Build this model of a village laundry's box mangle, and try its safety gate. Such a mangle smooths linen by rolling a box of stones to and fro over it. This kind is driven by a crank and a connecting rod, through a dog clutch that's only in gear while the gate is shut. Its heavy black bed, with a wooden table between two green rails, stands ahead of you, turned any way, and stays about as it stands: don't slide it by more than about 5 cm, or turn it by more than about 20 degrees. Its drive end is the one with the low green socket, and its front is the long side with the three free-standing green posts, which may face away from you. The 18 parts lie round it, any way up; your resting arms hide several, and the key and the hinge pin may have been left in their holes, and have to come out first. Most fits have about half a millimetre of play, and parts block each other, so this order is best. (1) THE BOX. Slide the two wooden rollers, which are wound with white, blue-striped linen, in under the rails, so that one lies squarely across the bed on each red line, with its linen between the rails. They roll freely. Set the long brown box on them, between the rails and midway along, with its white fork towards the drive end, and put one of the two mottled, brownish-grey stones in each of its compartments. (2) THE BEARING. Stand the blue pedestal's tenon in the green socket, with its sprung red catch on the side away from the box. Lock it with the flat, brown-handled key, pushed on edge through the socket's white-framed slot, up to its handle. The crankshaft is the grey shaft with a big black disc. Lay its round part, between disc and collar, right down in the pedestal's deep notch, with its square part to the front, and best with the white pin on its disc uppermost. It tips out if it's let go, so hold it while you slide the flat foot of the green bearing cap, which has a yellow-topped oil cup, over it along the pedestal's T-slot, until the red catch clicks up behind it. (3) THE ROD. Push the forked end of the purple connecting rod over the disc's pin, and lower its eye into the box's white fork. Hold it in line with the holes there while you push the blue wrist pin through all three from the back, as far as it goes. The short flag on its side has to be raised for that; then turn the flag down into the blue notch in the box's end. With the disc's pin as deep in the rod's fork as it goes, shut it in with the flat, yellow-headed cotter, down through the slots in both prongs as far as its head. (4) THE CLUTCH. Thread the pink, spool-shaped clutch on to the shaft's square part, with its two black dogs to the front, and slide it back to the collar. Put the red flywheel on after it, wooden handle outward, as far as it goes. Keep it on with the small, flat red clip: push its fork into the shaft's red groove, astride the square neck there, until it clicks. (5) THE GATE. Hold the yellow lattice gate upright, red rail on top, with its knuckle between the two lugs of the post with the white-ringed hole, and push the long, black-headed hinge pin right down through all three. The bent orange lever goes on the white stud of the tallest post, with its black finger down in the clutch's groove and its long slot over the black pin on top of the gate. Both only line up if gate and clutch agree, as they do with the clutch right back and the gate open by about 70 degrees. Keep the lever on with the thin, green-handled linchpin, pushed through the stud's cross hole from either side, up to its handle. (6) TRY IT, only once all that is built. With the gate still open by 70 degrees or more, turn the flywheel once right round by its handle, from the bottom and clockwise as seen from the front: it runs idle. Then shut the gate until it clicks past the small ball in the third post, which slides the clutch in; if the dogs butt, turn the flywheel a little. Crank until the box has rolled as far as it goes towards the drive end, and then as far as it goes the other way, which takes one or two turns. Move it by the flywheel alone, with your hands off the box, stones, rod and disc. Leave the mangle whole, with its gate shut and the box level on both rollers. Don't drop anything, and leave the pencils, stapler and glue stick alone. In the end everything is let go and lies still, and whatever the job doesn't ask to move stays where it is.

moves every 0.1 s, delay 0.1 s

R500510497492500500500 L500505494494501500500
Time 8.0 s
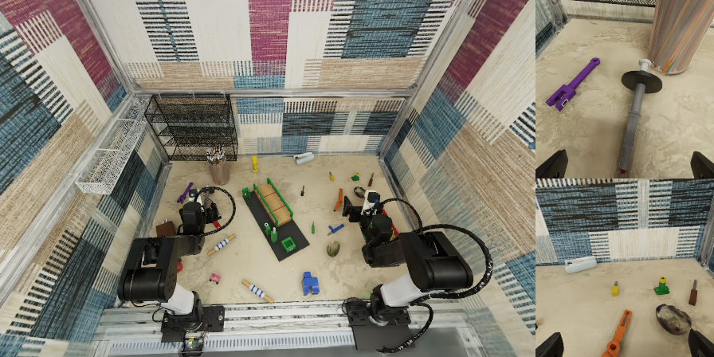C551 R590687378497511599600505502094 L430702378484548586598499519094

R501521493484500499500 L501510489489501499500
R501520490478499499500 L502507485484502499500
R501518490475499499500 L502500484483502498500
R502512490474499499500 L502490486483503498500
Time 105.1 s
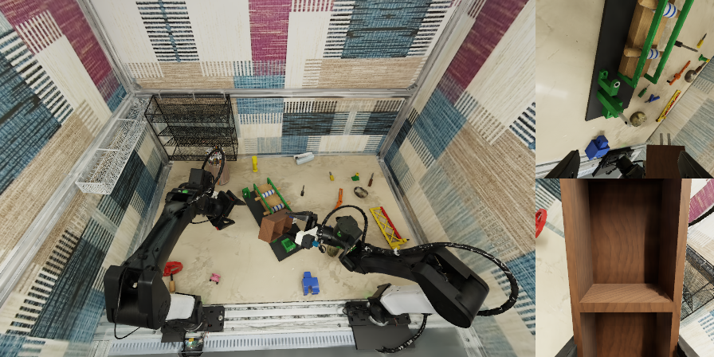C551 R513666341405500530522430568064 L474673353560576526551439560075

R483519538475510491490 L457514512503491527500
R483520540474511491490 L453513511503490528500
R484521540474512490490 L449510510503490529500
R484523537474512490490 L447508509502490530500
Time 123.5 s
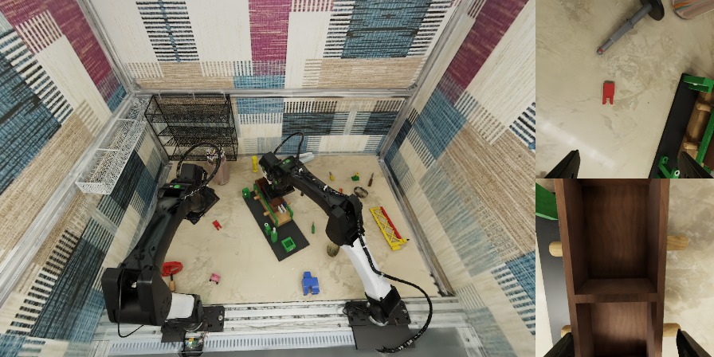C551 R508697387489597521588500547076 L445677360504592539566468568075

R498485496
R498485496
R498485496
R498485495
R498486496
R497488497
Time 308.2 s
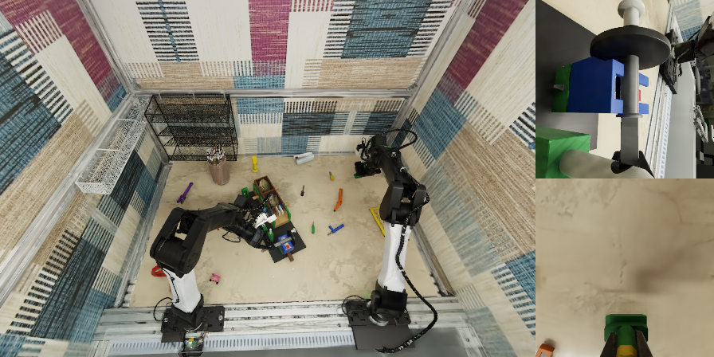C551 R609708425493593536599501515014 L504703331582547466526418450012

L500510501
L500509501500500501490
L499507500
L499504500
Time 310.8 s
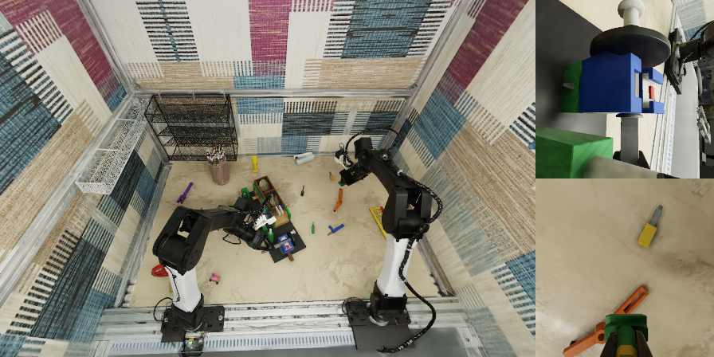C551 R582696403483594529587500550014 L504705331582547467526418450012

R473488477501488501490
R473489474501487501490
R470491465499485501490
R474490475500487501490
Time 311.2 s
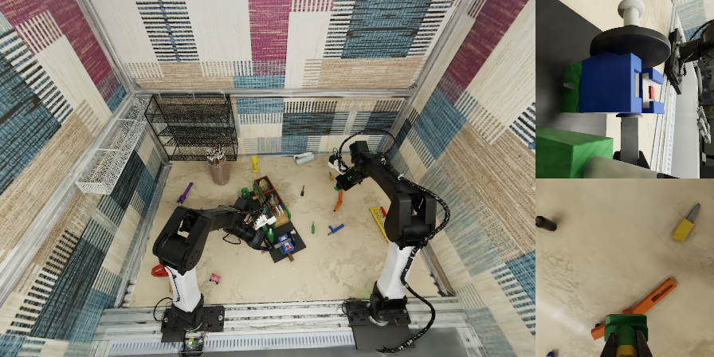C551 R576694396481594527581500558014 L504705331582547467526418450012

R473490475501486501490
R474493470500485501490
R471495462498483500490
R466492461499481501490
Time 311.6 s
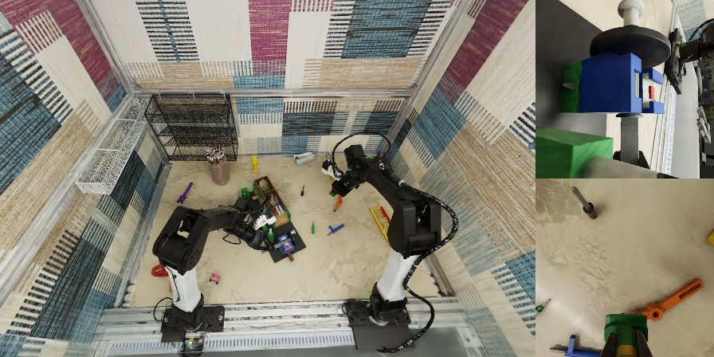C551 R568692387477594524571499570014 L504705331582547467526418450012

R466491461499480501490
R471494463498481501490
R473496461498481501490
R473497459497480501490
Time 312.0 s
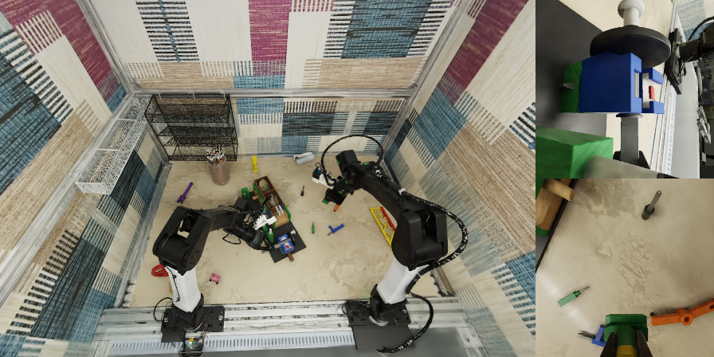C551 R558689377473594520557499582014 L504705331582547467526418450012

R476498462497482501490
R476496461498480501490
R477497458498480501490
R480498461497482500490
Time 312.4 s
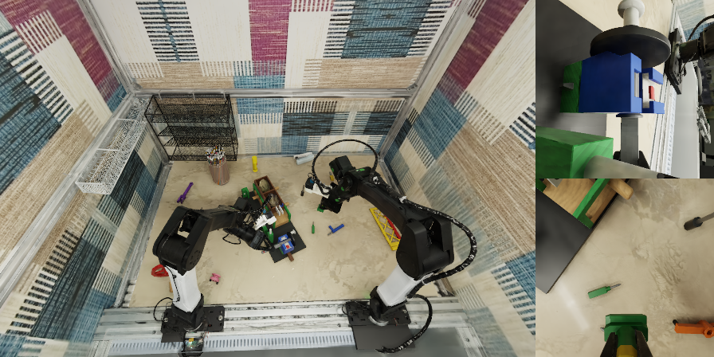C551 R551688366470594515540499592014 L504705331582547467526418450012

R480498459497481501490
R481498457497480501490
R485500460497482501490
R486499457497481501490
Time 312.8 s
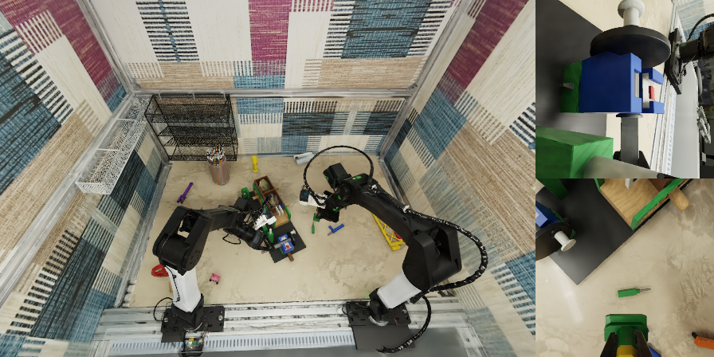C551 R546687357468594510525499597014 L504705331582547467526418450012

R486499455497479501490
R489501460496482500490
R489501457496480501490
R490502455497479501490
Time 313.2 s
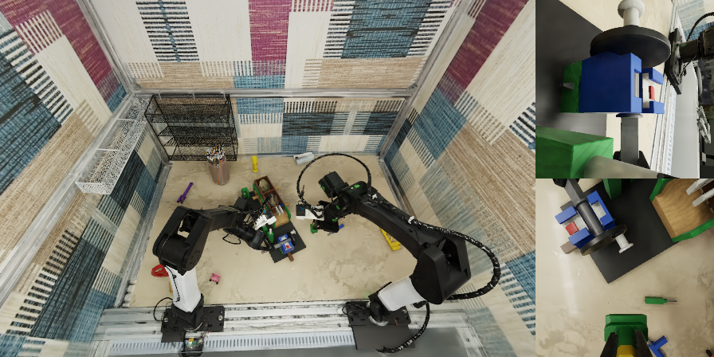C551 R542687345466594503504498600014 L504705331582547467526418450012

R492502460497483501490
R490501458497481502490
R489503459498479502490
R480510459498476502490
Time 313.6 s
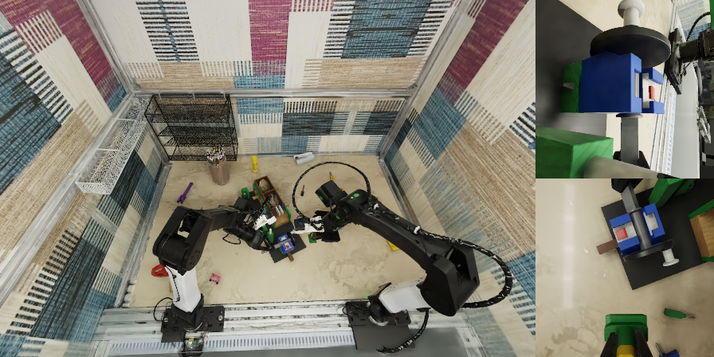C551 R538687334465594497485497599014 L504705331582547467526418450012

R474513463498475503490
R478511477498482503490
R478513489498488502490
R478516496498492501490
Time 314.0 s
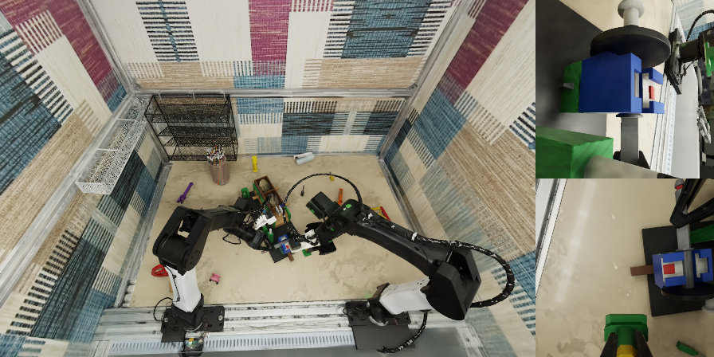C551 R532690326464593491466496594014 L504705331582547467526418450012

R476517498497493500490
R478514498497494500490
R481510499498495501490
R483505500499496502490
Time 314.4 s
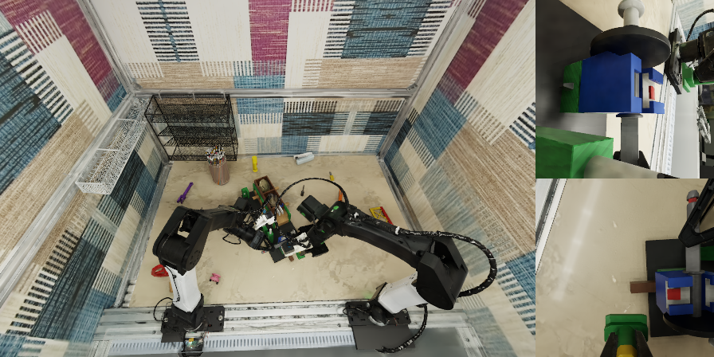C551 R527695326466593487461498592014 L504705331582547467526418450012

R485503500498496502490
R486504500497497501490
R487505499497497500490
R487506497496497499490
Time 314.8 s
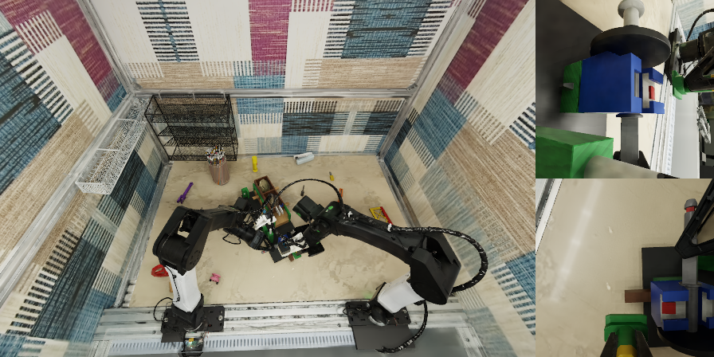C551 R524697327466593487459498591014 L504705331582547467526418450012

R488506497496497499490
R490504497497497500490
R493502497497498500490
R494500496497498500490
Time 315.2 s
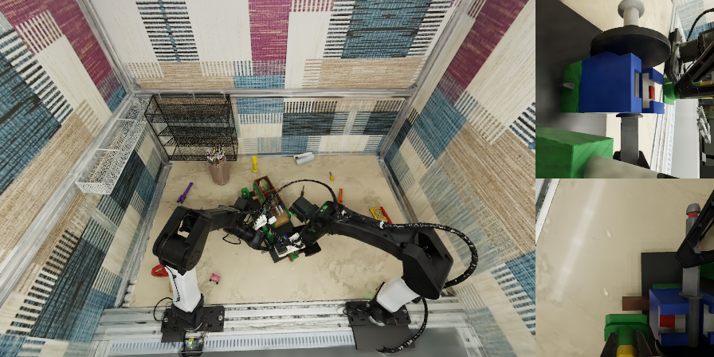C551 R523698327467593486458499591014 L504705331582547467526418450012

R495500496497498500490
R495500496497498500490
R495501495497498500490
R496501495497499500490
R499500496
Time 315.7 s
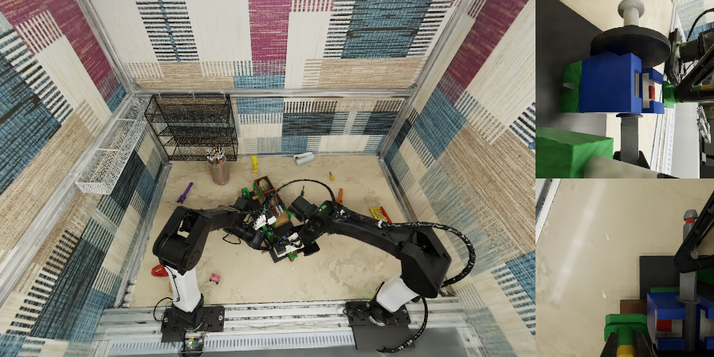C551 R521698327467593485456499590014 L504705331582547467526418450012

R500500497
hold
hold
hold
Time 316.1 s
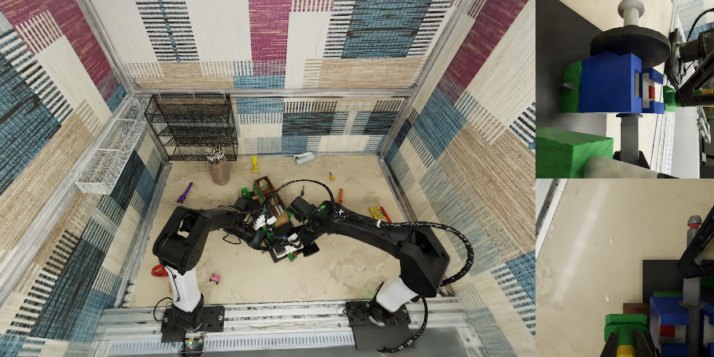C551 R521698326467593483456501590014 L504705331582547467526418450012

R501501502
R500501505
R500500507
R499500507
R500500505
R501500504
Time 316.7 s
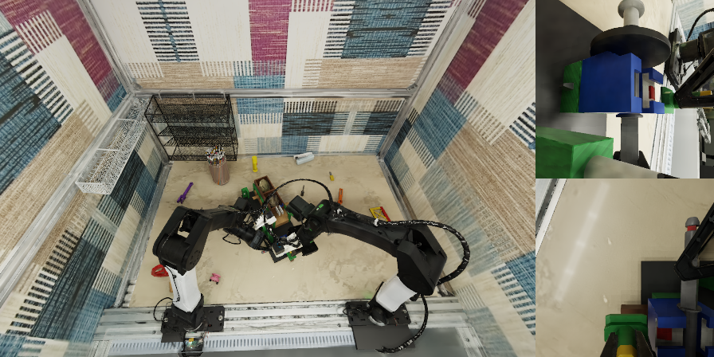C551 R520698327467593483456501590014 L504705331582547467526418450012

R502500504
R501500504
R501500503
R501500503
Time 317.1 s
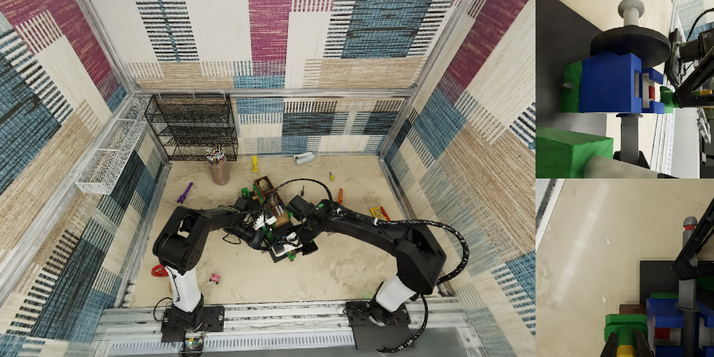C551 R520698328467593483456501590014 L504705331582547467526418450012

hold
hold
hold
hold
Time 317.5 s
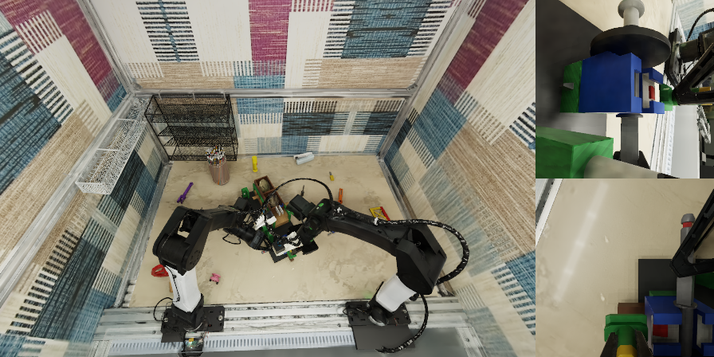C551 R520698328467593483456501590014 L504705331582547467526418450012

hold
R499500502
R499500504
R498500505
R498500506
R499500503
R499500502
